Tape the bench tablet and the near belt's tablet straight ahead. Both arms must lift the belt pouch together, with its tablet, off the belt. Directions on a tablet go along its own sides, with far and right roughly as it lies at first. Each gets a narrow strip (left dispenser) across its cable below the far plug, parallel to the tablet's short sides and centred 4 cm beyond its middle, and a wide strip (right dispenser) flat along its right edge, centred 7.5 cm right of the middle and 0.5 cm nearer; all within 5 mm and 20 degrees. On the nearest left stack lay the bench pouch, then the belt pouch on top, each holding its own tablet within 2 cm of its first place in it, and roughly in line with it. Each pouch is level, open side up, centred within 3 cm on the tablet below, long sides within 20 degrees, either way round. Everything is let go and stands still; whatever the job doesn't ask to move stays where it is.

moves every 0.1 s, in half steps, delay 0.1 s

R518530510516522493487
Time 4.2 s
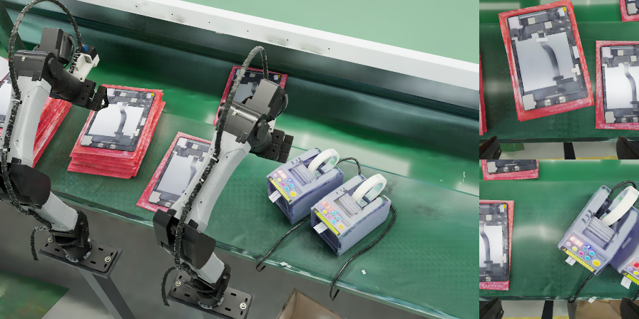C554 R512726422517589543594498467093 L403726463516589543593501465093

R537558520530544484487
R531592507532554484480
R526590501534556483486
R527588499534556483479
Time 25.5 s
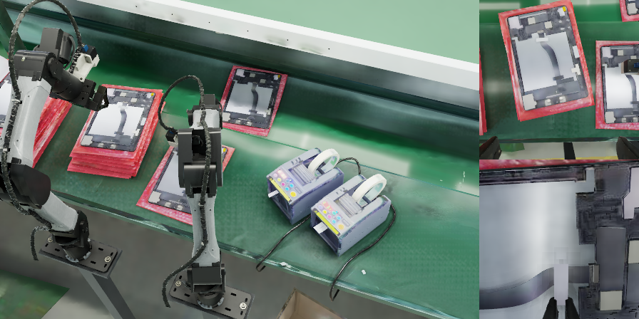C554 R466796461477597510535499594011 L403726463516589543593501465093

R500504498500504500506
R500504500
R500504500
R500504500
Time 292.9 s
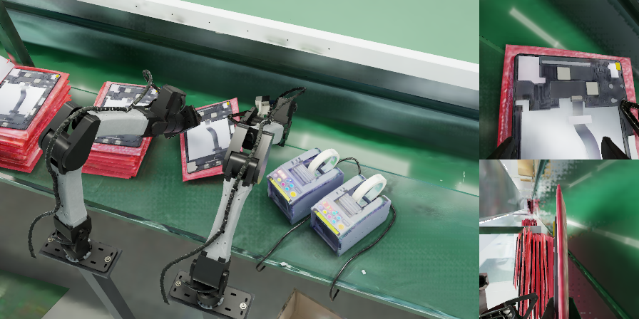C554 R488789501417522552523597496010 L460779491533571562587452509069

R519456514517508497491 L481346551533484460500
R518448514518506502491 L464366546536484446500
R516440513518506504491 L447382546536482436500
R514430513520504504491 L436398540534482434493
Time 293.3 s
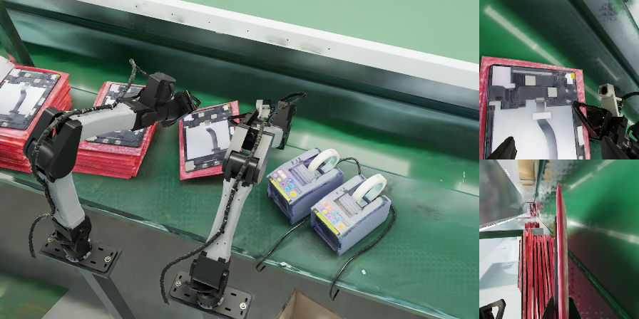C554 R488790500418521553519598490010 L460766490546562564577436507069

R512420513523502505491 L438396540537482432493
R511414517528500504491 L439388538539482431494
R510406519533500501491 L437380538541482431500
R512402519535498497491 L435376536541480429500
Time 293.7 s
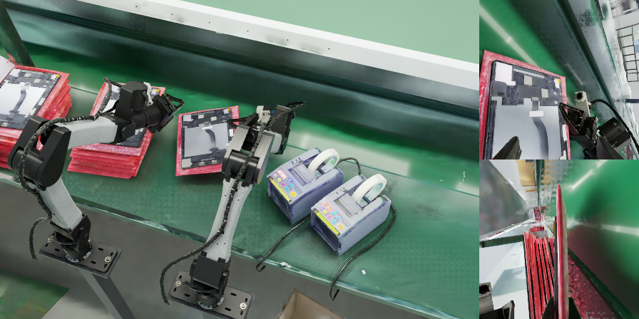C554 R488792498419519555512598482010 L451765489559547566555417511062

R512404519538496494491 L434374533543480429500
R512406521540496492491 L424406531537476442495
R512408519541494490491 L413434533530472455495
R512410519539494490491 L429434534529474469500
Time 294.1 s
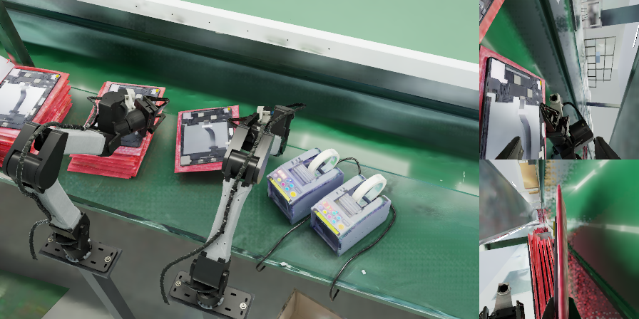C554 R488791499419518556508598481010 L443763488566529569529405512058

R512410519539494488491 L451428537529476479500
R512412519539496488491 L469426539531480488500
R512412519539496488491 L469432539530478494500
R512410519539496488491 L467438538527478496500
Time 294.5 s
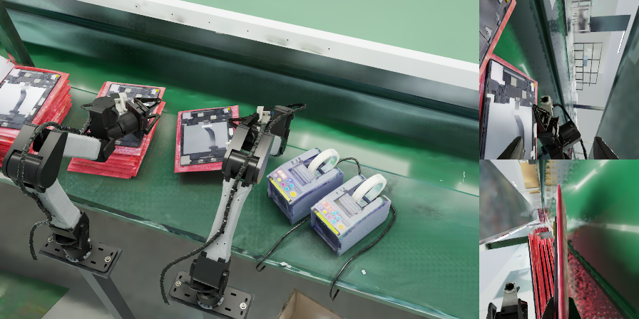C554 R488791498419517555508598481010 L439761488567523571520403512057

R512412519539496488491 L467442538525478497500
R512412519539496488491 L467444538525476497500
R512412519539496488491 L465444540525476497500
R512412519539496488491 L465444540525476497500
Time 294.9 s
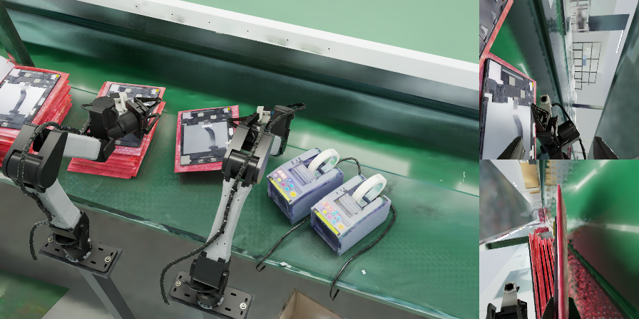C554 R488791498419517555508598481010 L439761488567522570519403512057

R512412519539496488491 L465444540525476497500
R513418517537496487491 L465444540527476497500
R511436515533496490491 L465444540527476497500
R509460514524498493491 L468446536525478497500
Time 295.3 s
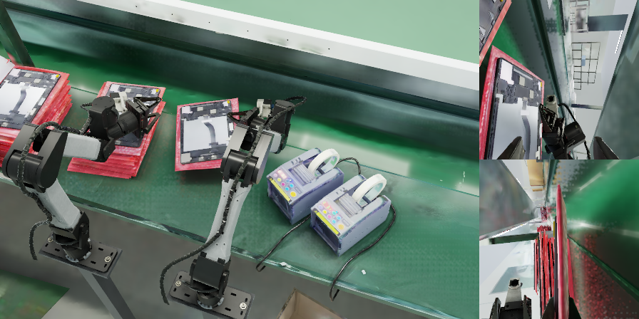C554 R488783499418514555510599489010 L439760488567521571519402511057

R510482512518500493491 L468452534523478499500
R510488512514500493491 L468454534521478498500
R512490513514502493491 L468456534521478498500
R510490512514502493491 L468456534521478498500
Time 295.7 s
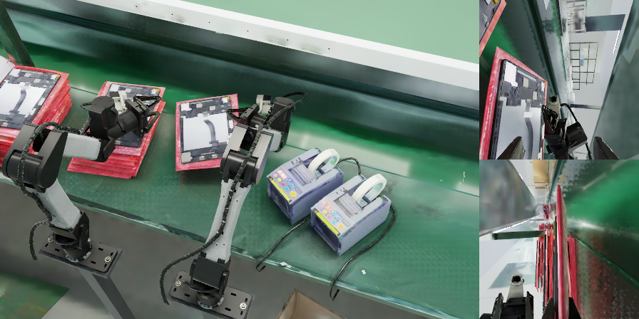C554 R488781499417513555511599493010 L439760488568520571518402510057

R510490512514502493491 L468456534521478498500
R510490512514502493491 L468456534521478498500
R510490512514502493491 L468456534521478498500
R512490513514502493491 L471460531518480500500
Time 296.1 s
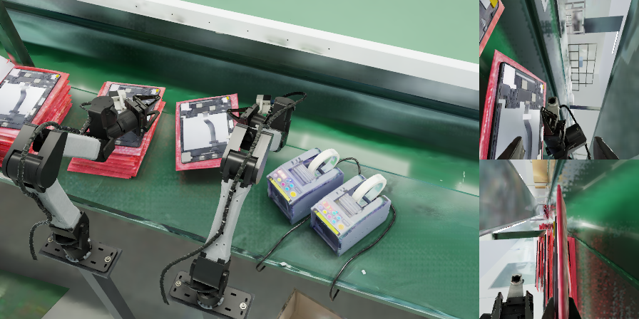C554 R488781499417513555510599493010 L439759489567519572518402509057

R512490513514502493491 L476464528516482499500
R510490512514502493491 L476464526516484499500
R510490512514502493491 L476464526516484499500
R510490512514502493491 L476464526516484499500
R512490513514502493491 L478464526516484499500
R510490512514502493491 L479464524516484499500
R508492512511502494491 L478464526516484499500
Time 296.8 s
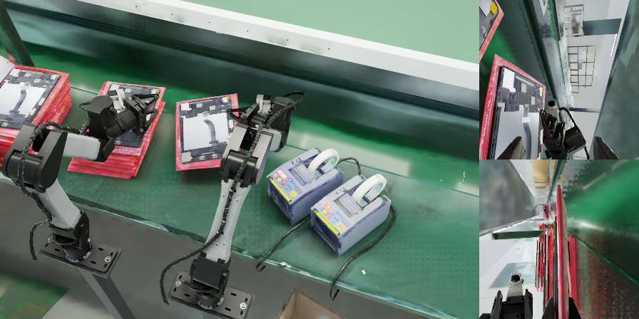C554 R488781500417513555511599493010 L438758489566518573518402508057

R508492512511502494491 L478464526516484499500
R508494512511502494491 L478464526516484499500
R508494512511502494491 L479464524516484499500
R508494510509502494491 L478464526516484499500
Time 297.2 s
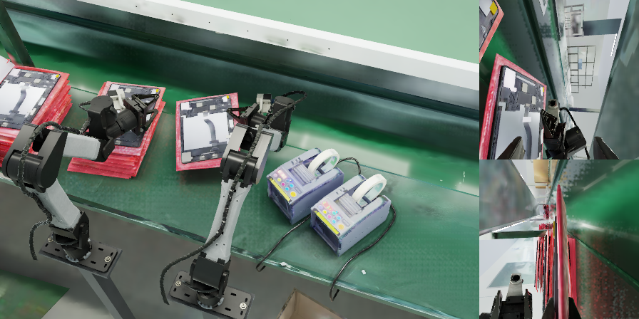C554 R488780500417512555511599495010 L438758489565518574518402508057

R508496510509502496491 L481468523515486499500
R508496510509502496491 L483470521512488500500
R508496510509502496491 L484472519512488500500
R508496510507502495491 L484474519510488500500
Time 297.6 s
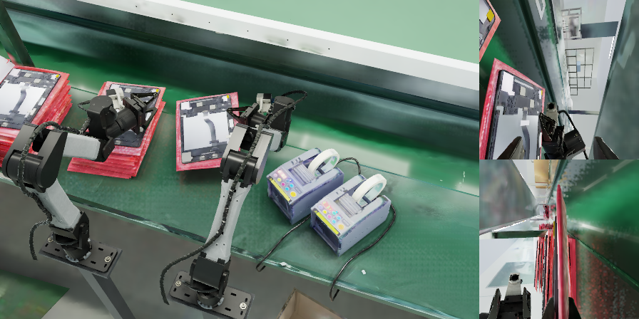C554 R488780500417512555512599496010 L438757490564517575518402507057

R508498510507502495491 L484474519510488500500
R506498509507502495491 L484474519510490500500
R506498509507502495491 L484474517510490500500
R506498509507502495491 L486474518510490500500
R508498510507502495491 L486472518510490500500
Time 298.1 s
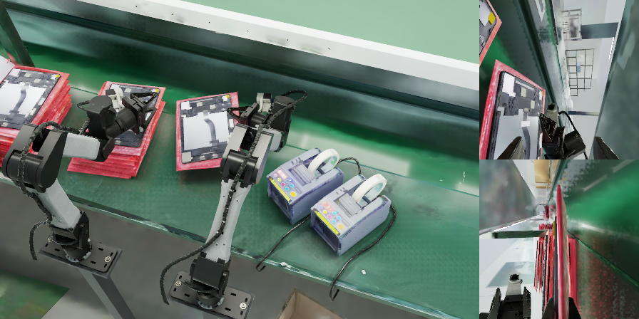C554 R488780500417512555512599496010 L437757490564517575518402507057

R509498508507502495491 L486474518510490500500
R508498510507502495491 L488474518510490500500
R508498510507502495491 L488474518510490500500
R508460510505504503491 L490468520513492495500
R508424512504508511491 L491466523514492491500
R504398509505508515491 L493466525513492488500
R504386503507508514491 L492474527511492488500
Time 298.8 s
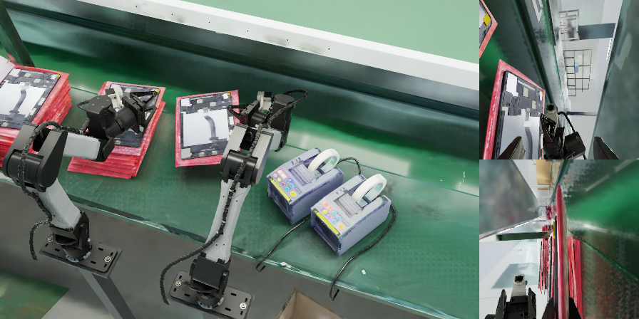C554 R488776501418510556508599494010 L437756491564514576516401505057

R502390502508510512491 L492476527510492490500
R500404502506512511491 L492476527510492490500
R493430505506514509491 L493474525510494490500
R486450509507516508491 L493472523510494490500
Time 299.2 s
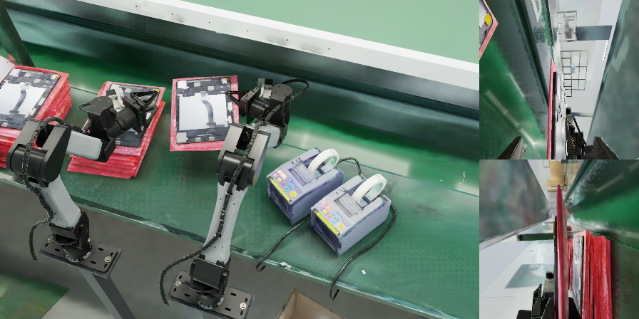C554 R487759500418503557501600496010 L437758492564513576512401506057

R472472515505516503491 L494474521510494492500
R463482519506518501491 L492476519509492496500
R459488520508520500491 L492476519509492498500
R461490520508522500491 L492476519509492498500
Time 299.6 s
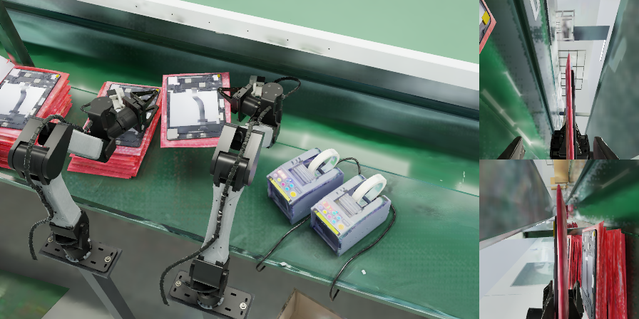C554 R480755498417501556498600495010 L438758493565511575510401506057

R461490518508522500491 L492476519509492498500
R463490519508522500491 L492476517509492498500
R480490518508520500491 L492478517509492498490
R498490518509518498491 L492478517509492498490
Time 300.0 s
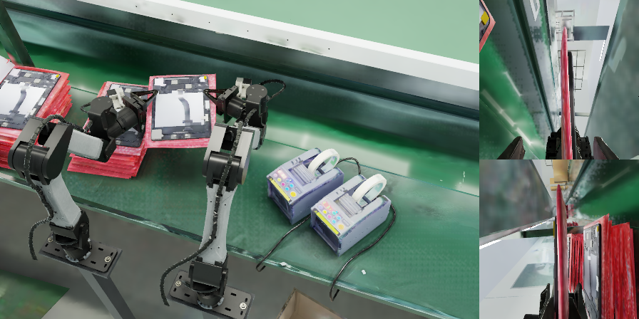C554 R471756497418502557498600493010 L437757493564511576510401506054

R508488518509516498491 L495480515509494498476
R508486518511514498491 L495482515506494499481
R508484518511514498491 L495484515506494499490
R508486518508514500491 L497486514506494499500
